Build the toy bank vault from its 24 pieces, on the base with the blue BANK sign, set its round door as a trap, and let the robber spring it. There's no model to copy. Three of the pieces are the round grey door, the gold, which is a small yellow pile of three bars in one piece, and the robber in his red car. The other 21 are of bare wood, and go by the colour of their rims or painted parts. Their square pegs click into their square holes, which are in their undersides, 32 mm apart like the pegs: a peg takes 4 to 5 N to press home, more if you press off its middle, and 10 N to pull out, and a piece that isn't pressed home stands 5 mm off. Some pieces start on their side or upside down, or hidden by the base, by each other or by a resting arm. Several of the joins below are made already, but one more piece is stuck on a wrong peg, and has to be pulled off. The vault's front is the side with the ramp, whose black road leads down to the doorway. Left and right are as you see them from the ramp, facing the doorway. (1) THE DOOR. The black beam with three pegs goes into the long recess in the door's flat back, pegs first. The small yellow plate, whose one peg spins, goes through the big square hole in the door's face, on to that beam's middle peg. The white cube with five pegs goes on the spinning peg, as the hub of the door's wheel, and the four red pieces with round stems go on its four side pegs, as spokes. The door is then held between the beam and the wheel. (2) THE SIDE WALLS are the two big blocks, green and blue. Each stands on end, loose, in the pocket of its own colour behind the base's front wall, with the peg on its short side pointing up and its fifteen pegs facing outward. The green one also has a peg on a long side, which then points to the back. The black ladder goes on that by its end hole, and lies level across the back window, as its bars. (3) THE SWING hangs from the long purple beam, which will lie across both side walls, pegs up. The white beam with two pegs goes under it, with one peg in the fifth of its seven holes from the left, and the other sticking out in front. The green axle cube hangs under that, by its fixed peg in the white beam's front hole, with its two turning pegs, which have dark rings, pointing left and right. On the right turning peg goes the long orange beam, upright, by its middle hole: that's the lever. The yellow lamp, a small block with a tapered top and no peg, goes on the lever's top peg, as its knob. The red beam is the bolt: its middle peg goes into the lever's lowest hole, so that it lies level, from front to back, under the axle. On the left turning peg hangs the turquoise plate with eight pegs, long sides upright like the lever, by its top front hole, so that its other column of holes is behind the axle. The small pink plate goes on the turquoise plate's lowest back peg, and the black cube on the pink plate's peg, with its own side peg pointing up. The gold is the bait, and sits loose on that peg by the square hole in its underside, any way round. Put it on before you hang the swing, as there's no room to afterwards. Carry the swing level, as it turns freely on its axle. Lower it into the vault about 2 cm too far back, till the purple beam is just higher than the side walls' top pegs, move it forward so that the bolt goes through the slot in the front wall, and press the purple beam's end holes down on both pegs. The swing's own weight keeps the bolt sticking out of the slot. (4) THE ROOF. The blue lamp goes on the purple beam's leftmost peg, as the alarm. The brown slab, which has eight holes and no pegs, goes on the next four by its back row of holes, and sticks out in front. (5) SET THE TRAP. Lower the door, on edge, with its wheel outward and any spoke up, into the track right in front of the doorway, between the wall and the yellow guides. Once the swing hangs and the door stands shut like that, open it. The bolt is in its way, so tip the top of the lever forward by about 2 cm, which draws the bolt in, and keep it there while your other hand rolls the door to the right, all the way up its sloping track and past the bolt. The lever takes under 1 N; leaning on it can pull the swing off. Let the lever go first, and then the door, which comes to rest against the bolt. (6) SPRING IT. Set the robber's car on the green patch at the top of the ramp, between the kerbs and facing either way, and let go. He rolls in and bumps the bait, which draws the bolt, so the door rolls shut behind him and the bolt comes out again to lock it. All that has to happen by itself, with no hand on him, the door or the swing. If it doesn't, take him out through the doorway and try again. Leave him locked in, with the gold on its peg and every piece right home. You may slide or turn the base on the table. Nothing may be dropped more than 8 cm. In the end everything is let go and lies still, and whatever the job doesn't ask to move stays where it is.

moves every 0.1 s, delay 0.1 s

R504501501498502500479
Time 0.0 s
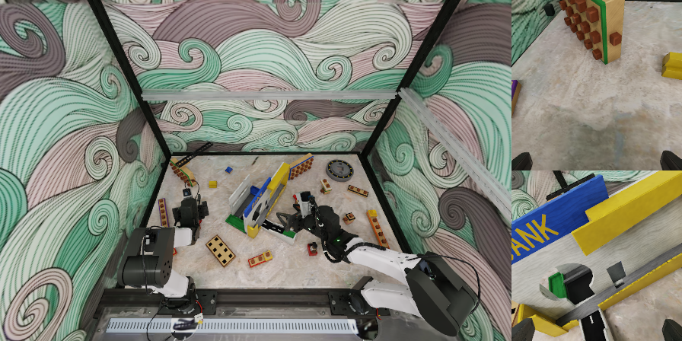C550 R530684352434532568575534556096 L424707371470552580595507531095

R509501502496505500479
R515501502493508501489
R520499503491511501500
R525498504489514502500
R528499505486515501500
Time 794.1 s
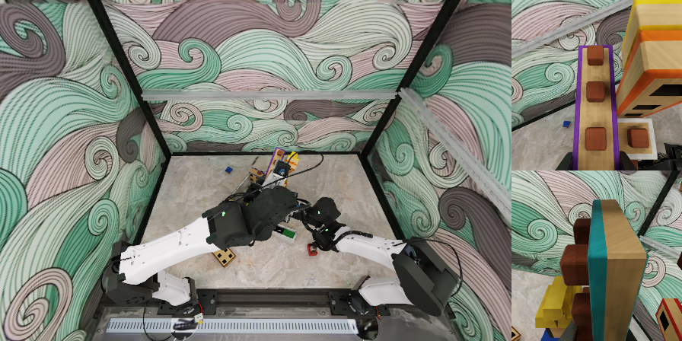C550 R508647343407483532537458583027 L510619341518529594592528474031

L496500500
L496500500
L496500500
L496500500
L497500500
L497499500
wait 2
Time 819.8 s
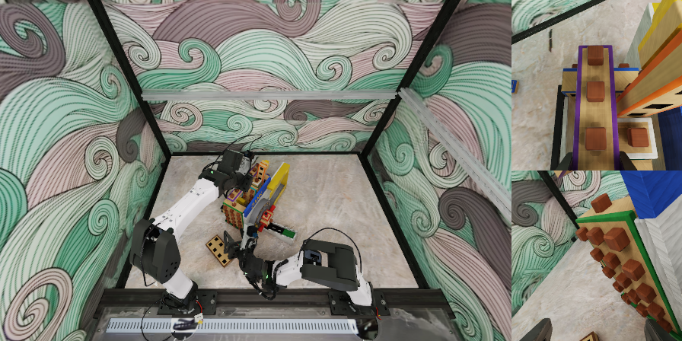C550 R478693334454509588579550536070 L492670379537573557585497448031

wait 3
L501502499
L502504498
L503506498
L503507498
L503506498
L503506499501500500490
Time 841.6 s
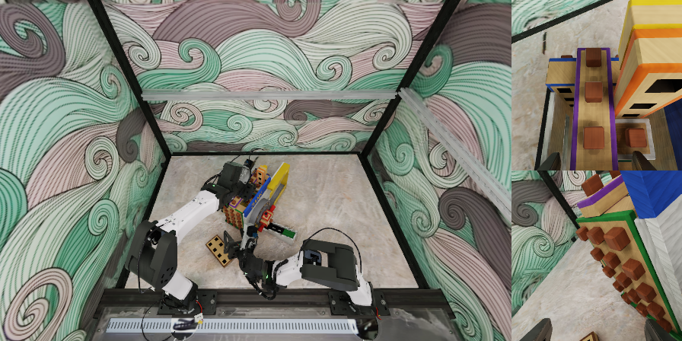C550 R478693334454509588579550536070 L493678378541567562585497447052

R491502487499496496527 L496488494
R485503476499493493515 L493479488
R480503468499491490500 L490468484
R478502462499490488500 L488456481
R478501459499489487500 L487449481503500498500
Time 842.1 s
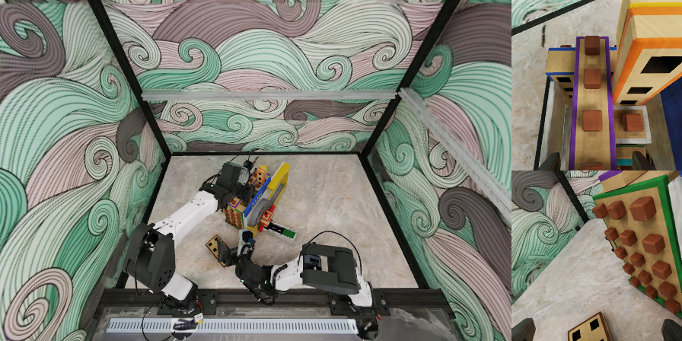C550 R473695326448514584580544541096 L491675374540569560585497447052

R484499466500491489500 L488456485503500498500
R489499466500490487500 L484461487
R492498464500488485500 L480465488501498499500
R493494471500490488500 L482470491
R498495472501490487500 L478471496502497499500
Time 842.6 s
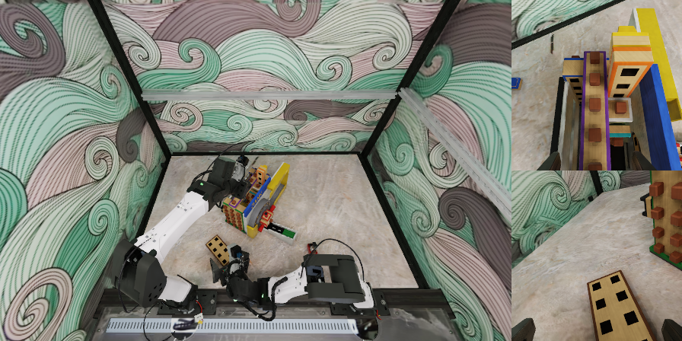C550 R468699311441525577580530552096 L487664370540567562586496449052

R505500476501490485500 L475474501502496499500
R514505480501489483500 L471476505501495500500
R521509484500489482500 L471476506502495500500
R526514492500490482500 L481478502503498500500
R527515495500491482500 L490484499
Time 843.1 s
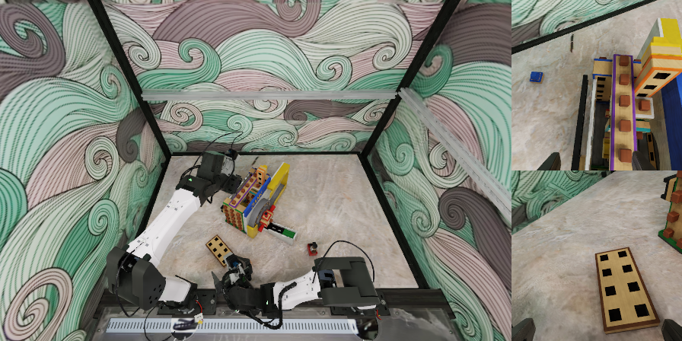C550 R473702305438536570578514562096 L478659373535567565590496456052

R525516498500492484500 L496487496
R522513500499493487500 L497486497502502499500
R515507501499495491500 L497485497503502499500
R507505505499496494500 L497485498503502499500
R501503507499497496500 L496485498503501500500
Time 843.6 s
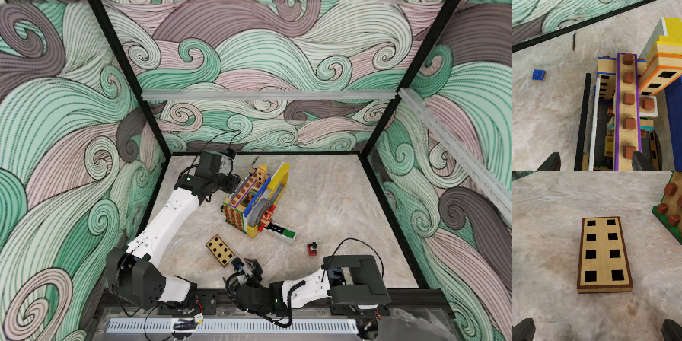C550 R480709304440547564574502568096 L478659373536568564589495455052

R500504508500498497500 L496485498503501500500
R500503506 L496484499504501500500
R498503505 L496484499504501500500
R496505505 L496484499504501500500
R494506507 L496484499504501500500
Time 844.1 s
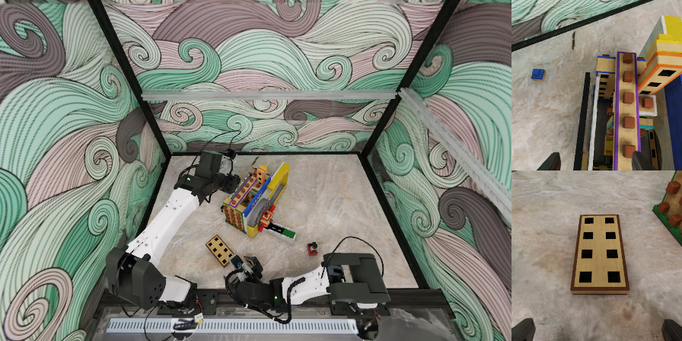C550 R480710306440548563573500569096 L478660372535568564589495455052

R492505508 L496484499504501500500
R491500507 L496484499504501500500
R492497505 L496485499504501499500
R493496503500499503500 L498488499503501499500
R494497502 L499493499
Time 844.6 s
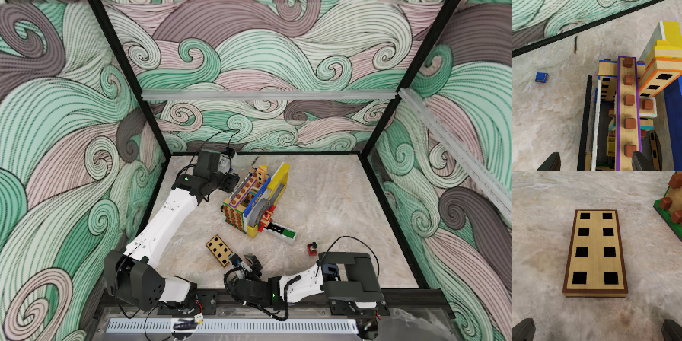C550 R479712307441550563573499569096 L477657372536567565589496455052

R495497502 L501498500
R496498502
R496498502
R496498502
R497498502
R497499502
R497499502
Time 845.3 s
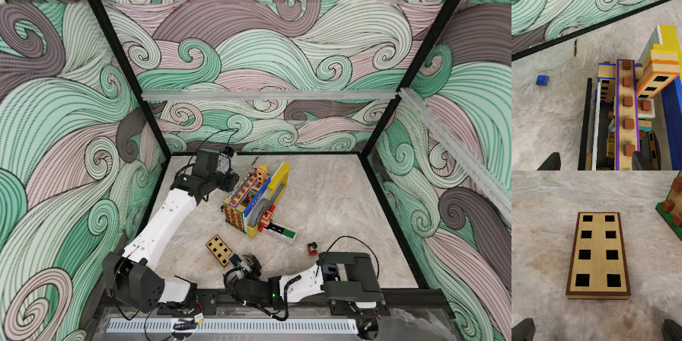C550 R479712307440549563572499569096 L477656372536566566589496454052

R496498502
R497499502
R497499502
R497499502
R494501506
R491503509
R488505512
R486504513
R485503512
R485503511
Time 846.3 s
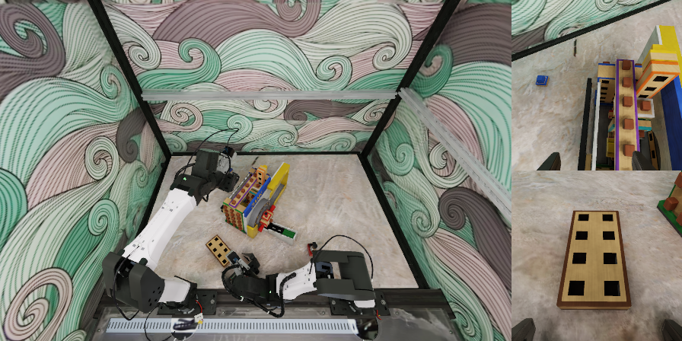C550 R476715311441550563573499569096 L477656372537566566589496454052

R486502510
R489500507
R490499506
R490499506
R490500507
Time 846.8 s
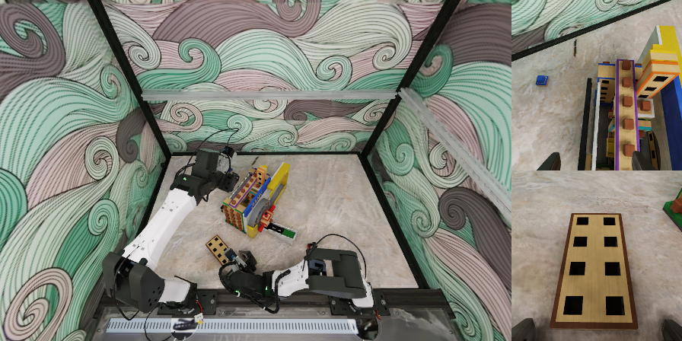C550 R474716313440550563572499569096 L477656372537566566589496454052

R491501507
R491501507
R491500505
R492499505
R494499504
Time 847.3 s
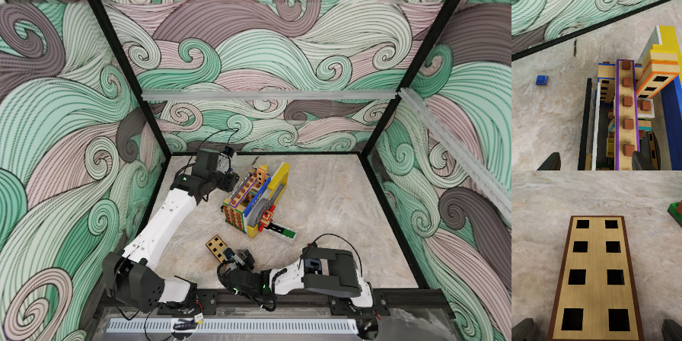C550 R472718315440549563572499569096 L477656372537566566589496454052

R495499503
R496499503
R496499503
R496499503
R496499503
R496499503
R497499502
R498499501
R499498500
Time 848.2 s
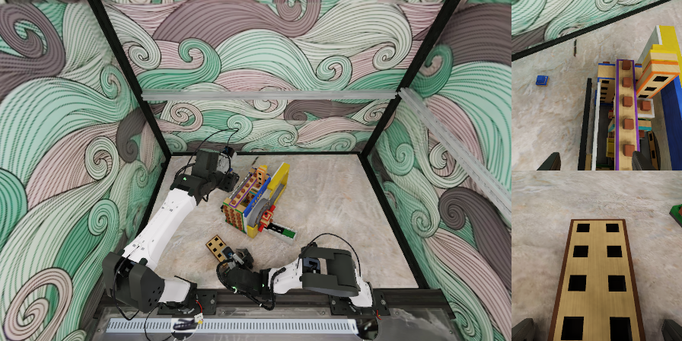C550 R471718315440549563572500569096 L477656372537566566589496454052

R499499500
hold
R499498500
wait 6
R499499500500501500460
R499499500500501500460
R500500501500501500460
R502502500500501500460
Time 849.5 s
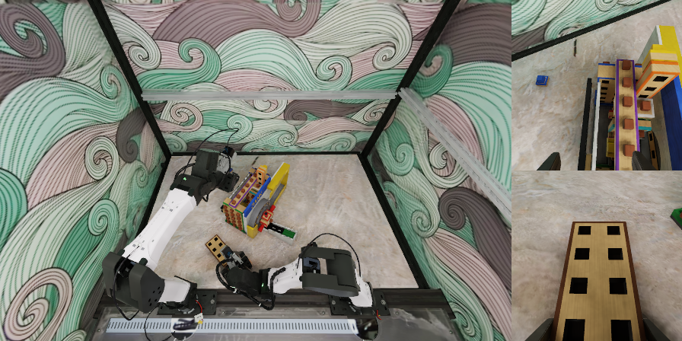C550 R470717316439548563572501569063 L477656372537566566589496454052

R502502500500501499460
R502502500500501499460
R502502500
R502502500
R502502500
R502502500
R502501501
R502501501
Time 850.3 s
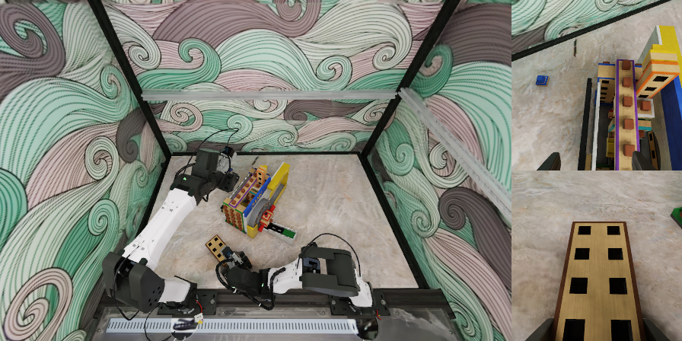C550 R470717316440549563572500569063 L477656372537566566589496454052

R502501501
hold
R502501501
R502501501
R502501501
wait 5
R500492500 L501499497498500498540
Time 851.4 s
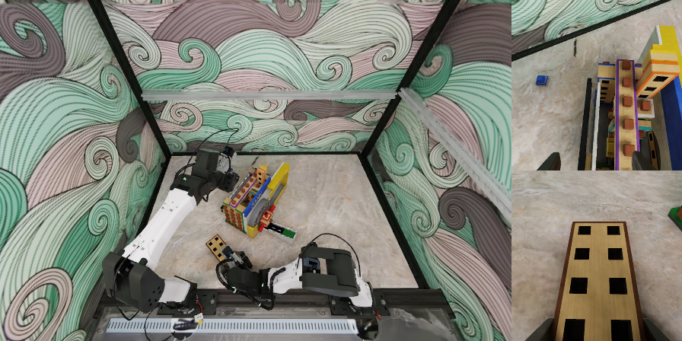C550 R471717316440549564573500569063 L477656372537566566589496454052

R500483500 L503498495497500495540
R500470499 L505497492495500491524
R501456499 L508496489493499488500
R504445494499500505490 L509493486492499485500
R506438490499502509490 L511491484492499484500
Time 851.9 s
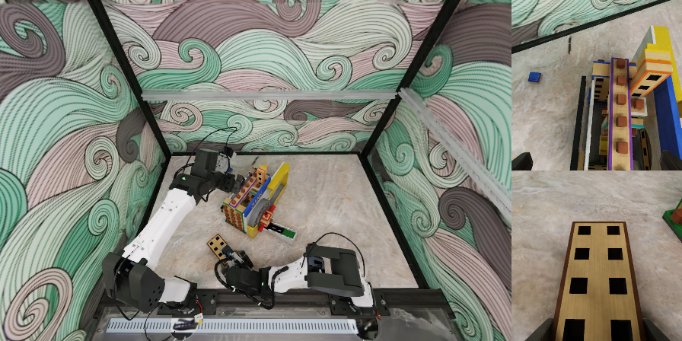C550 R472711316442551564573498568063 L478656370541567562588487455094

R508445488498502510490 L509490484493499485500
R515453483498503510490 L510488483493499484500
R523461481497504511490 L510488482492499483500
R529462480496505512490 L510488482491499482500
R532460482495506515490 L511489480490499481500
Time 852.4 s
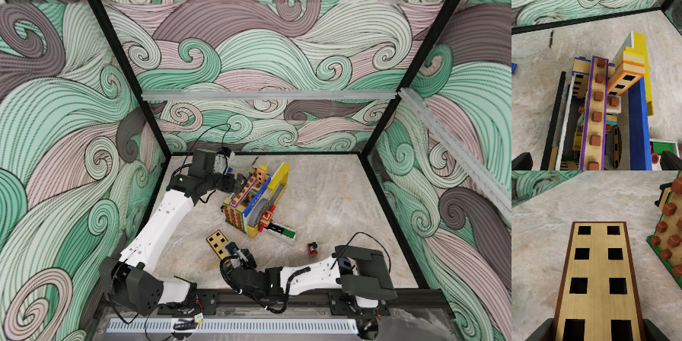C550 R476696311439546565575507566063 L481654367551564557586471457094

R533458484494508519490 L512490479489499481500
R529465489494508518490 L512492480490499483500
R529470493494509519490 L512494478488499481500
R530473496493510521490 L513495476486499479500
R532474500493511523490 L515495474485500477500
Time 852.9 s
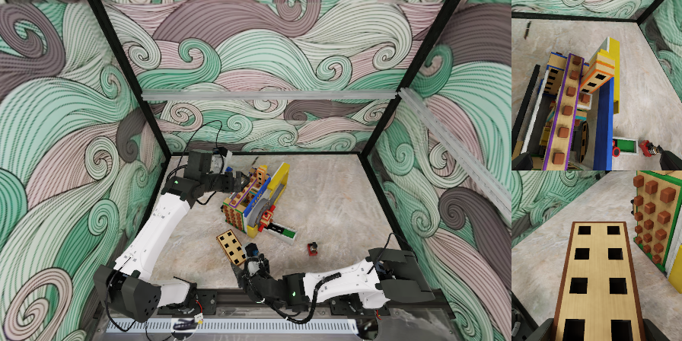C550 R488686305437538568578525558063 L485649361562558552578450463094

R530471502493512527490 L517492474486500475500
R527470505492512529490 L517489475486500474500
R526472506492512530490 L518488476486500474500
R525474508492512530490 L518486478487500475500
R524476509492512530490 L518487478487500475500
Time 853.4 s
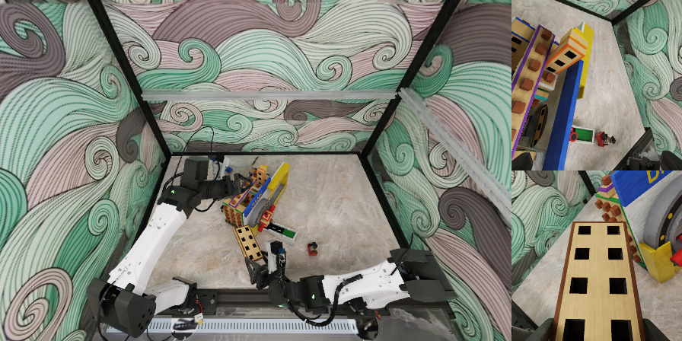C550 R501680307440527575575551542063 L490647352577547544560423477094

R524477509493511530490 L517488480488500477500
R524478510493511530490 L518487480489500478500
R524477511493511531490 L518487482490501479500
R523477512492511531490 L518488483491501480500
R521476513492510531490 L517490486492501483500
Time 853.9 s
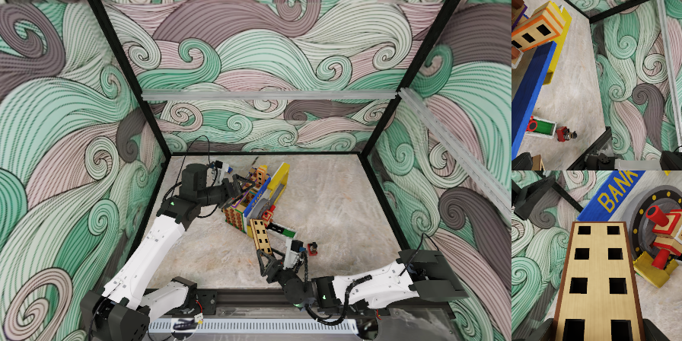C550 R509677310444516582561575527063 L495644347585533541540409490094

R521477514492509531490 L517491487493501484500
R519477515492509530490 L518492492495501487500
R518477515493508530490 L519495495496501490500
R514473516493507530490 L520497500498501493500
R512473518493507530490 L520502505499500496500
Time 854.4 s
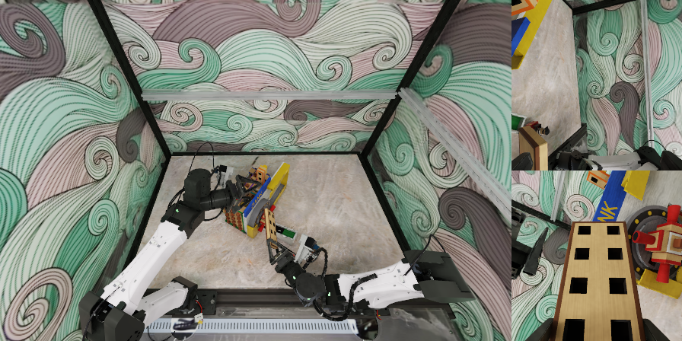C550 R516672316452507588537592513063 L501641343590523537527404495094

R508469520494505530490 L514506506
R504467520495504530490 L508506505
R498462521497502529490 L503502502
R492458521498500528490 L502502500
R489458521499499526490 L502503500
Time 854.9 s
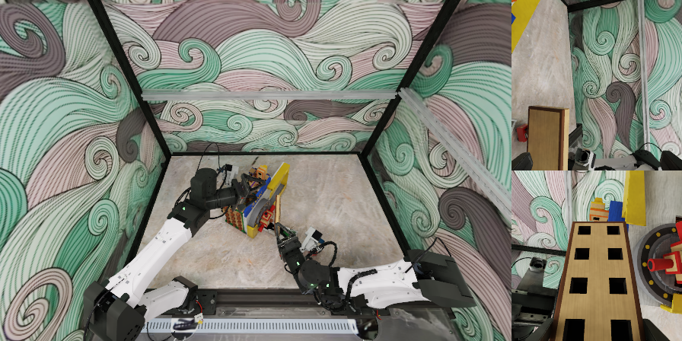C550 R519665325462500592510599504063 L504641345590523537526404496094

R489461520500497523490 L502504499
R490471511501496517490 L502504499
R491474509502495514490 L502504499
R491476508502495513490 L502504499
R492476508502495511490 L502504499
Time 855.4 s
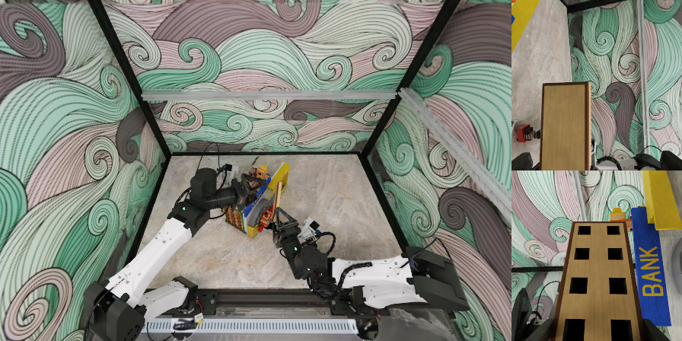C550 R517656334467493594488599503063 L504641345590522537526403496094

R493475508502496511490 L502504499
R493477505503495510490 L502503499
R493480505503495509490 L502504499
R494482503503495507490 L502504499
R494482502503495507490 L502504499
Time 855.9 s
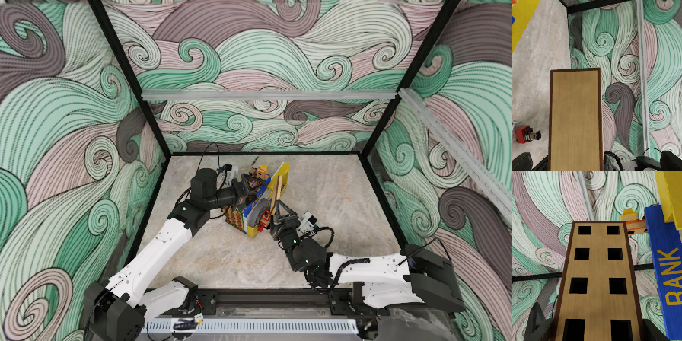C550 R517652337469491594480598503063 L504641345590522538525403496094

R494480502503495507490 L502504498
R494480503503495507490 L502504498
R494481503503495506490 L501503499
R494484501503495505490
R494486499503495504490
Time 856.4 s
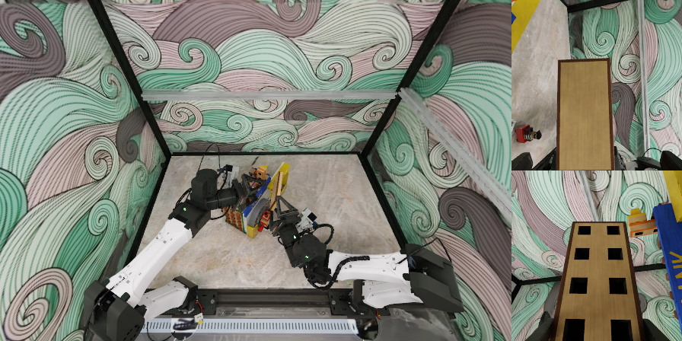C550 R517649340470489595475597503063 L504642345590522537526403496094

R494488497503495503490
R494487497503495503490
R494487497503495503490 L501502499
R494487497503495503490
R495487497503495503490
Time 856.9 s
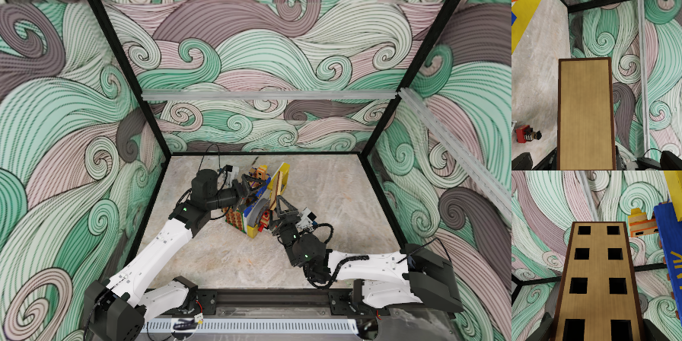C550 R516649340469489595474596503063 L505642345590522537525403496094

R494487497503495503490
R496488498503496503490
R497489498503497502490
R497490498503497502490
R497491498502497502490
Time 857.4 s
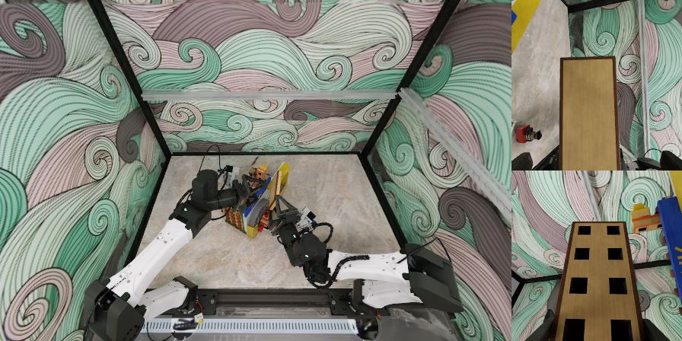C550 R516648339468487594473596503063 L505643345590522537525403496094

R497492498502497501490
R497492498502497501490
R497492498502497501490
R497492498502497501490
R497492498502497501490
R497492498502498501490
R498492499502498501490
R499494499
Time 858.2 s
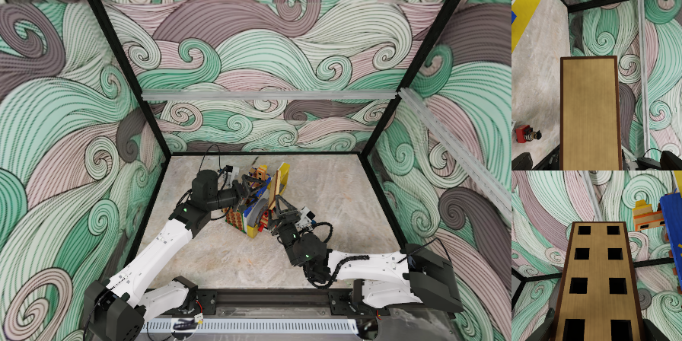C550 R515647339467487593472596504063 L505642345590522538525403496094

R500495499
R500496499
R500496499
R501496499
R501496499
R501496499
R501496499
R501496499
R501496499
R501497499
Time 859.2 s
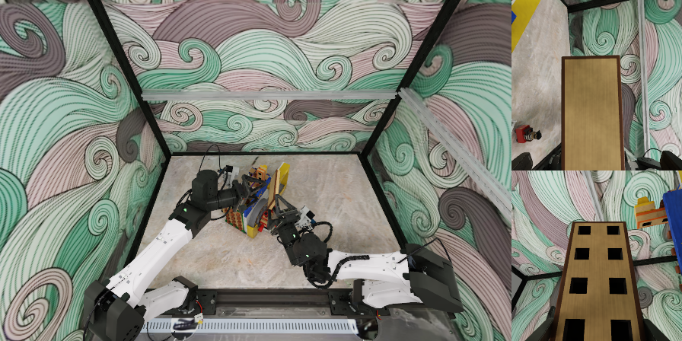C550 R515647339466486593472596504063 L505642345590522538525403496094

R501497500
R501497500
R501498500
R501498500
R501498500
R501498500
R501498500
R501498500
R501498500
R501498500
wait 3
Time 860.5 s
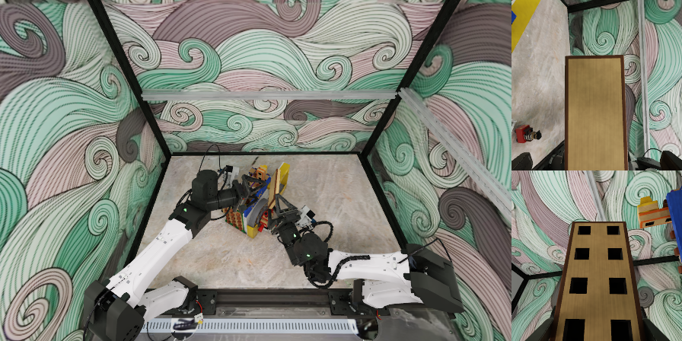C550 R515646339466485593471596505063 L505642345590522538525403496094

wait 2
L504502503
L509503505
L513505508499500500500
L514507511498499500500
L515507513
L514502512
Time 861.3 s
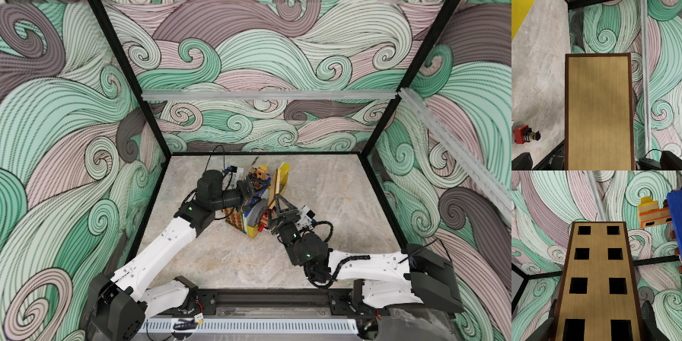C550 R515646339466485593471596505063 L509645346590523536526403498094

L513499511
L508496510
L507495509
L508494509
L509494509
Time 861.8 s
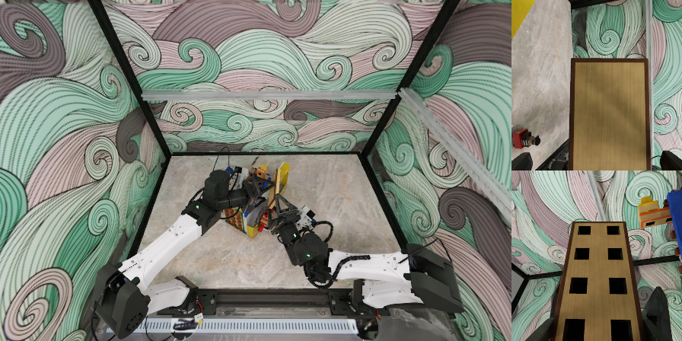C550 R515646339466485593471596505063 L512647347590524536526404498094

L509494509
L508492509
L507491508
L506490508
L504491507
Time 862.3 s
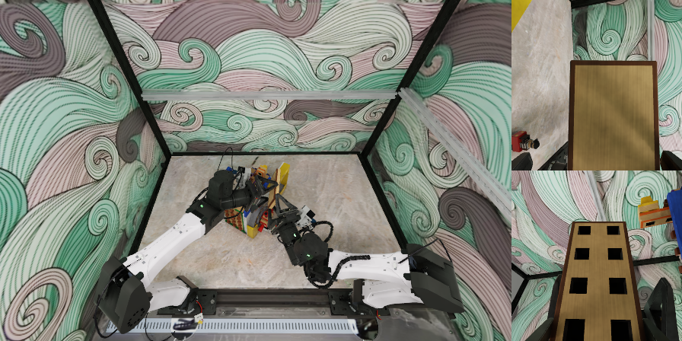C550 R515646339466485593471596505063 L515648348590524536526404499094

L503491507
L503491506
L503491506
L503492506
L503491506
L503492506
L503492506
L503492506
L503492506
L503492506
L503492506
L502493504
L501496502
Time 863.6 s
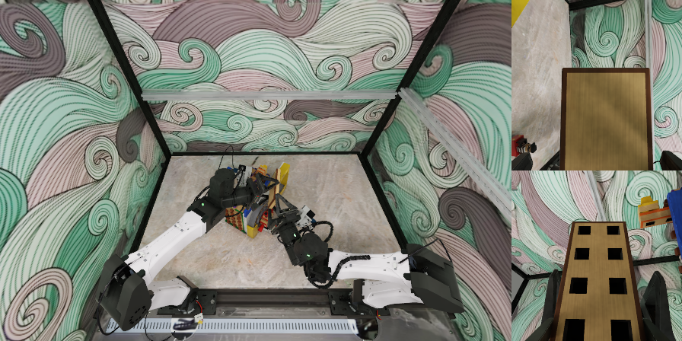C550 R515646339466485593471596505063 L515647350590523537526403498094

hold
hold
L500499500500500499460
L500499500500500500460
L500500500500500500460
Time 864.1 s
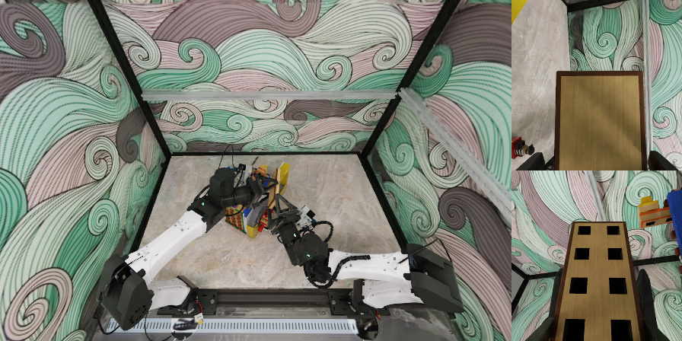C550 R515646339466486593472596505063 L515645350590522538525403497063

L500502500499500500460
L500502500499500500460
L500502500499500500460
hold
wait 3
R500500500500500500523
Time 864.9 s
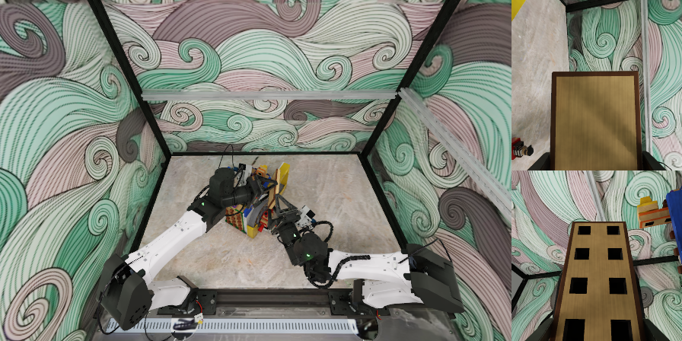C550 R515646339466486593472596505063 L515645350590522538525403497063

R500500499500500500523
R500500499500500500521
hold
hold
hold
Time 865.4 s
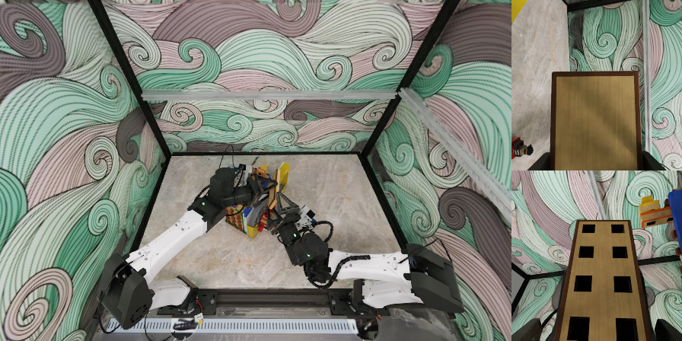C550 R515646339466485593471596505085 L516646350590522538525403498063

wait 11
R505503495 L501501499502500503490
R509504490 L502502499502501505490
R515507483 L503505498504501509490
R518511479 L504505498505501512490
R521511478 L504505500507501515490
R522509478 L503507501508502518490
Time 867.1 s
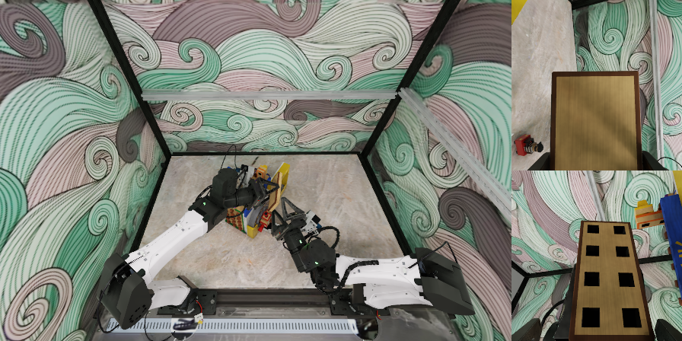C550 R520647333465486593472596504085 L517648348589528537533406492063

R520508480 L501511502508503521490
R519508481 L498515502508504524490
R513507489 L493516503508505526490
R508505495 L488516504508506527490
R503504499 L483516505507507527490
